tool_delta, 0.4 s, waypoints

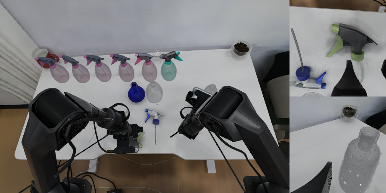R 204 728 372, 49 41 77, 84 0 -54, 99. L -151 779 232, -5 99 13, -100 -4 -7, 48. Camera 850, -8 88 47, 100 10 0

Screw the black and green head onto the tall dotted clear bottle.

R469499544500500500501 L497496544501499500499
